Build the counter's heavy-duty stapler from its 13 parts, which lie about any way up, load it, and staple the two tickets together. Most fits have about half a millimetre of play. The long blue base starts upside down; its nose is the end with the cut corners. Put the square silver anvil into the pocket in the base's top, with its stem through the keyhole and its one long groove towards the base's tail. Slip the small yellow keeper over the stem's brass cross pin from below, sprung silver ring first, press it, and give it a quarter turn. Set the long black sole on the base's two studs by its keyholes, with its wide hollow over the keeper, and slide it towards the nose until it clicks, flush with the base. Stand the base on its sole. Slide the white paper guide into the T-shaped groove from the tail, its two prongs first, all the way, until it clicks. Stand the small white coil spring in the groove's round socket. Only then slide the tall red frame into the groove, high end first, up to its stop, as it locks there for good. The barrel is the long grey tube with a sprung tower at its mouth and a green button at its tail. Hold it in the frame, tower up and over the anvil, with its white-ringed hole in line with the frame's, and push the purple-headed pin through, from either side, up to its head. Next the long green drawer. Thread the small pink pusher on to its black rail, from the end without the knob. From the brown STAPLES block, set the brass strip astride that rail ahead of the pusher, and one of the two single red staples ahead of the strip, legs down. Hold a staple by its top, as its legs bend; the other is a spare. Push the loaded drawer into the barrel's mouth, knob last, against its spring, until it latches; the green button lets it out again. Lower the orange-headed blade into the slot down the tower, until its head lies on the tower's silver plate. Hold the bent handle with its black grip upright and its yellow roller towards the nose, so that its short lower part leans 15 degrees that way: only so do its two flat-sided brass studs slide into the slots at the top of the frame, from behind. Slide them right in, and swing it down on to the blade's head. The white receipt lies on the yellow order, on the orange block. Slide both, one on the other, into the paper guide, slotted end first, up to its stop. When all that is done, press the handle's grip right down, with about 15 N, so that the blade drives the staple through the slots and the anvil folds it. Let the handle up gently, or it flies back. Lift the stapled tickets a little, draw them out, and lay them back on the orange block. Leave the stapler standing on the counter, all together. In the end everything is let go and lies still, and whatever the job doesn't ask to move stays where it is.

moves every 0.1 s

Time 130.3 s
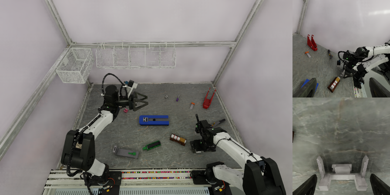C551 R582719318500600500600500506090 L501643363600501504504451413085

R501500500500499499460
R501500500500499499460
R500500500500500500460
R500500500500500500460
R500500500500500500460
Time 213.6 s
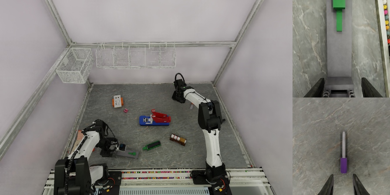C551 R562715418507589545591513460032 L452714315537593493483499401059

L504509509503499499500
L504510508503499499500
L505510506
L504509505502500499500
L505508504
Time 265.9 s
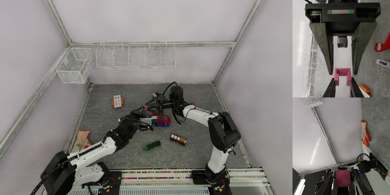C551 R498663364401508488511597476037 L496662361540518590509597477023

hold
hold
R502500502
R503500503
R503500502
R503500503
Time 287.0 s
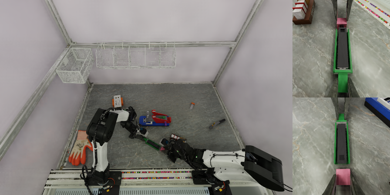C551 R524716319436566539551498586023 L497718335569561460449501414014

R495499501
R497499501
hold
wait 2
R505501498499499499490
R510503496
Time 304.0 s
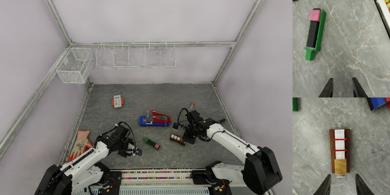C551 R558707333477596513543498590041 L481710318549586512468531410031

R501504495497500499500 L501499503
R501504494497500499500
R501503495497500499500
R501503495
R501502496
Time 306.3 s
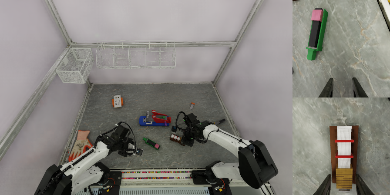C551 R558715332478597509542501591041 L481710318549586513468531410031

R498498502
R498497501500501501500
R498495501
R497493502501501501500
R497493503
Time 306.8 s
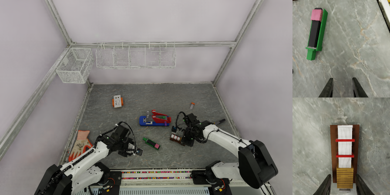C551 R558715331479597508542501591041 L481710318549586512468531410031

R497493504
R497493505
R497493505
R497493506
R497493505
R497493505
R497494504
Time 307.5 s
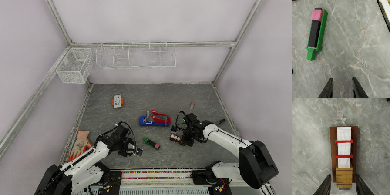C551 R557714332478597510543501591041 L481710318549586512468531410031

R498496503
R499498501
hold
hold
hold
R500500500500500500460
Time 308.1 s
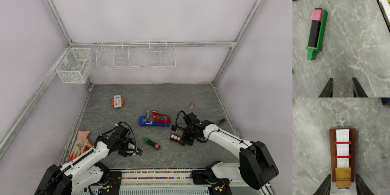C551 R557713333478597510543500590032 L481710318549586512468531410031

R500500500500500500460
R500500500500500500477
R500500500500500500477
R500500500500500500477
R501494498499500500490
R502488496498500499490
R502482497
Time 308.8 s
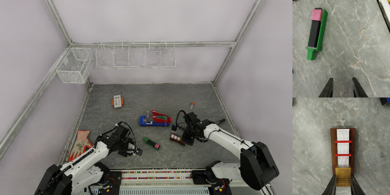C551 R557712332478597510543501590024 L481710318549586512468531410031

R502480497
R502481496
R503483495497502499490
R493480497499503499490
R482478500500504500490
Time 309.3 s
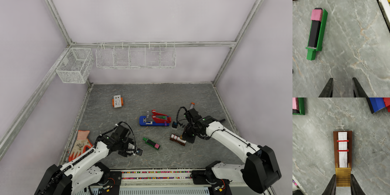C551 R555702333477597510543501590024 L481710318549586512468531410031

R470480501501504500490
R465485503501505500490
R463493504500506499490
R463499504500507499490
R461501505501508499490
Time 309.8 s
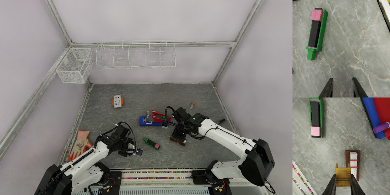C551 R539696332476596511543501590024 L481710318549586512468531410031

R459502507502508500490
R471502509503507501490
R470504510503507502490
R466506508503507501490
R458507507503506501490
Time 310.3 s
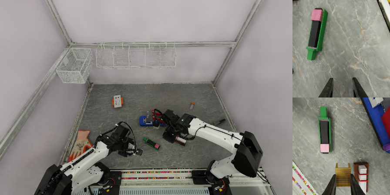C551 R528697331477597512547501588024 L481710318549586512468531410031

R456511506503505502490
R461512506503506503490
R469512507503506503490
R474512506503505502490
R478512506503504502490
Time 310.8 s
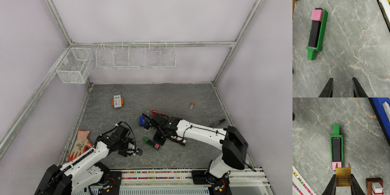C551 R514702329476596511549502587024 L481710318549586512468531410031

R480511506504503502490
R486508507504503502490
R490508507504502502490
R492510506503502501490
R494512505
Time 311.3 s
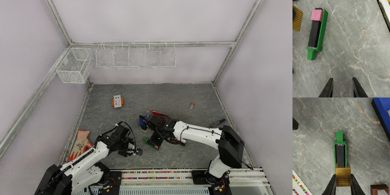C551 R510703329474596513550502586024 L481710318549586512468531410031

R496516502
R499517501502501498490
R501518500
R502518501501500497490
R502515503
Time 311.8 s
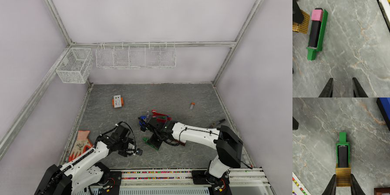C551 R509706328475596513550502587024 L481710318549586512468531410031

R502513504
R501512504
R501511504
R502511504
R502510503
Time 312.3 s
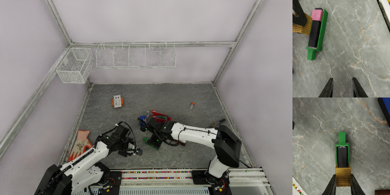C551 R509708328475596513550501586024 L481710318549586512468531410031

R502506503
R500502503
hold
hold
hold
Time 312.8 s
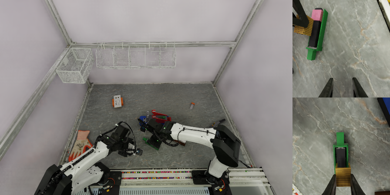C551 R509709329476596514551500586024 L481710318549586512468531410031

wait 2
R500502499
R499503499
R499505499
R499506499
R499506498
R498505497500500499490
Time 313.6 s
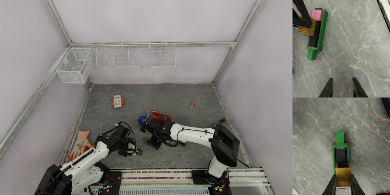C551 R509711329477596514551500586024 L481710318549586512468531410031

R498503498
R498501498
R498499498
R498499498
R497499498
R498498499
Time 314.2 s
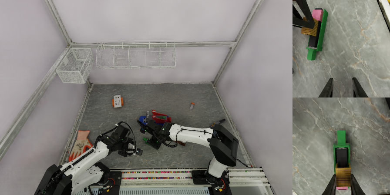C551 R509712328478597514550499587024 L481710318549586512468531410031

R499499500
hold
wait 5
R502495501500500499490
R505491503
R505487505
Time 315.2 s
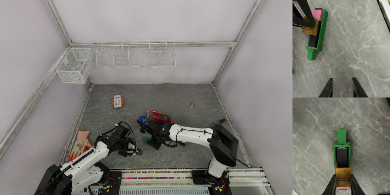C551 R509712328478597513550500586024 L481710318549586512468531410031

R503484508501499500490
R501485507
R501488505
R499493500
R497495498501499501490
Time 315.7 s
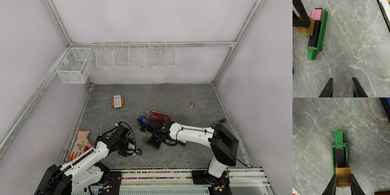C551 R509710329479597513551499586024 L481710318549586512468531410031

R496497498
R497499499
R497501498
R498503497
R499506495
R501506496
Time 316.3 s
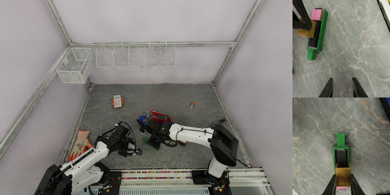C551 R508710328477596514551499586024 L481710318549586512468531410031

R502504497
R502503498
R502502498
R502503498
R502502498
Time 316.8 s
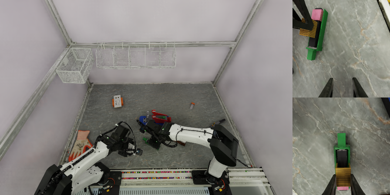C551 R508711328477596515551499586024 L481710318549586512468531410031

R502502498
hold
hold
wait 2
R499501501
R499504502
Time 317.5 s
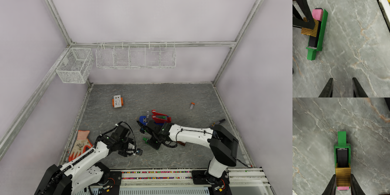C551 R508711328477596514551499586024 L481710318549586512468531410031

R499506502
R499508501
R499510501
R499511501
R501512501
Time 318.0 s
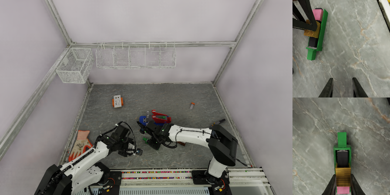C551 R508713328477596515551499586024 L481710318549586512468531410031

R502511501
R501508502
R500506502
R500504503
R501504502
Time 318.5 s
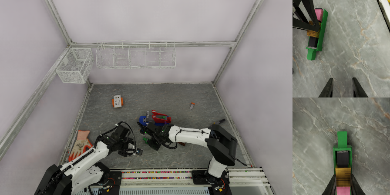C551 R508715328477596515551499586024 L481710318549586512468531410031

R501504502
R501504502
R501504501
R501502501
hold
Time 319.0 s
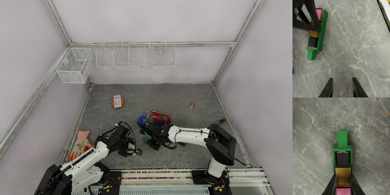C551 R508716328477596514551499586024 L481710318549586512468531410031

hold
R500500500499500500518
R500500500499500500518
R500500500499500500517
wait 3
R503491496
R507482493499499498500
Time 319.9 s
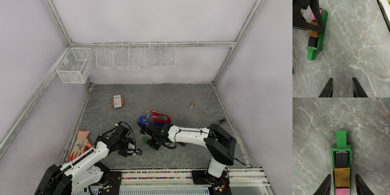C551 R509716328478597514551499586041 L481710318549586512468531410031

R515471494498497496500
R521458497497496496500
R529455503497495496500
R538460507497496495500
R542470505496496493500
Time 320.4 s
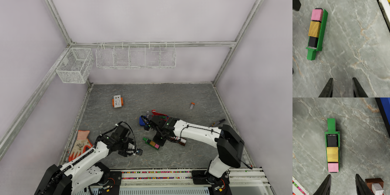C551 R518705330483598510549499587041 L481710318549586512468531410031

R545478504495495491500
R544481506495494492500
R543482507496494493500
R543485510497494493500
R539489510498493494500
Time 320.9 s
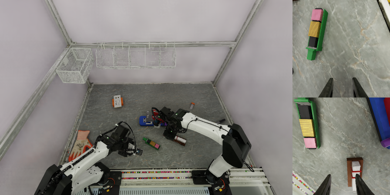C551 R533702335493600505547499588041 L481710318549586512468531410031

R531491509499494495500
R525497507499494495500
R519501505499494495500
R517504504499495495500
R512508501499497495500
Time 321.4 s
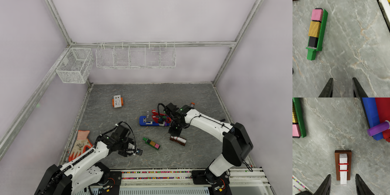C551 R542702340496600503543499590041 L481710318549586512468531410031

R509511499499498496500
R506513498499499497500
R505510497499500497500
R505509497498500497500
R505510496498500497500
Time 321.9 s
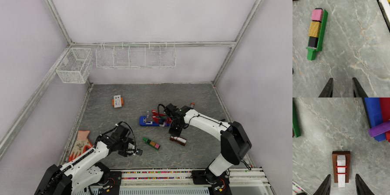C551 R543705340498600502542499591041 L481710318549586512468531410031

R507511494498500497500
R507510493498500497500
R506507494498500497500
R505504496499500497500
R505503496
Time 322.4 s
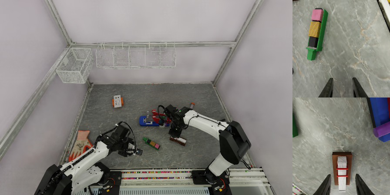C551 R543707340499600502542499591041 L481710318549586512468531410031

R505503496
R505503496498500498500
R505502496
R504502496
R503501496
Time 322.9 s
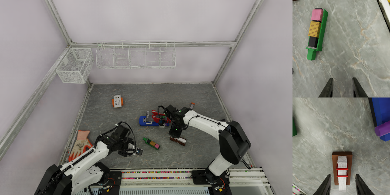C551 R544708339499600501542499591041 L481710318549586512468531410031

R503501498
R502500499
hold
hold
hold
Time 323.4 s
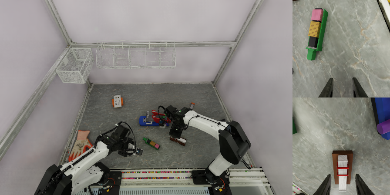C551 R544708339500600500542500591041 L481710318549586512468531410031

hold
R498506501
R497512501501501500500
R497516501
R497516502
R496510505502501502500
R496508505502501502500
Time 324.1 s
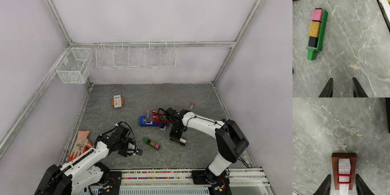C551 R545713338502600499542500591041 L481710318549586512468531410031

R497507504
R499508502501501501500
R499506502
R498503503
R498499502
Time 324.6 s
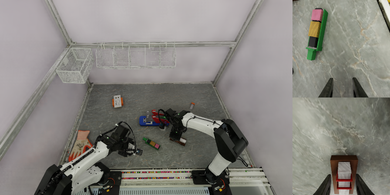C551 R546715338502600498542501591041 L481710318549586512468531410031

R498497501501500500500
R498495501
R497494502
R497494503
R496494504
R496494505
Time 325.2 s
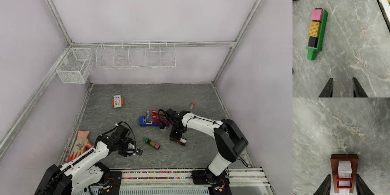C551 R546715337503600498542501591041 L481710318549586512468531410031

R495494505502501502500
R496494505502501502500
R497496503
R498497502
R499498501
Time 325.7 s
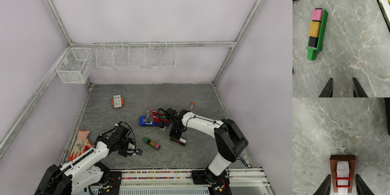C551 R545714339502600499542500591041 L481710318549586512468531410031

R499498501
hold
hold
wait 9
R500500500500500500495
R500500500500500500495
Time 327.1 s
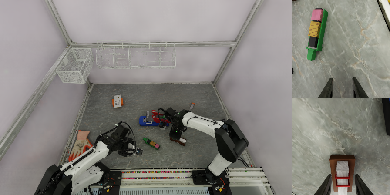C551 R545714339502600500542500591039 L481710318549586512468531410031

R500500500500500500494
R500500500500500500494
R500500500500500500494
R500500500500500500494
R500500500500500500494
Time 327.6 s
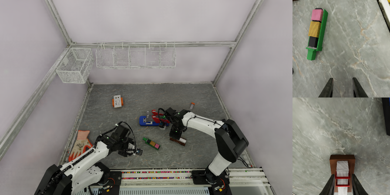C551 R545714339502600500542500591028 L481710318549586512468531410031

R500500500500500500494
R500500500500500500494
R500500500500500500494
R500500500500500500494
R500500500500500500495
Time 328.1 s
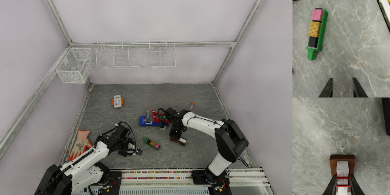C551 R545714339502600500542500591023 L481710318549586512468531410031

R500500500500500500495
R501493498499500500507 L500492496499501501500
R503486496498500499500 L500485493498502501500
R502482496 L502470491498503501500
R502481495 L503460490499504501500
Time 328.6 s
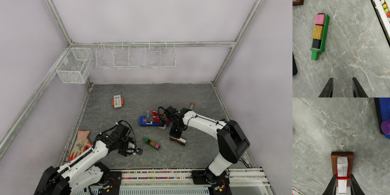C551 R545710339501600500542499591023 L482705318549586512467531411031

R502486494 L502460489499504501500
R503487494498501498500 L500462486498504502500
R503488494498501498500 L498464484496504503500
R502487494498502498500 L498462484496504503500
R492484490498502499500 L499459485497504503500
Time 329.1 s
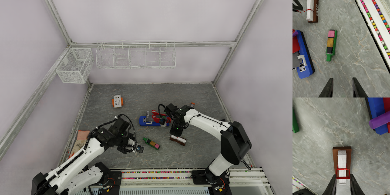C551 R545704339501600500544499590023 L484688316551585510462533413031

R482483487498502500500 L499460485496504503500
R475483484498502500500 L498464485496504504500
R469488483498503500500 L497470486495503504500
R466495482497504499500 L497474486496503504500
R462501481496504499500 L497476487496503504500
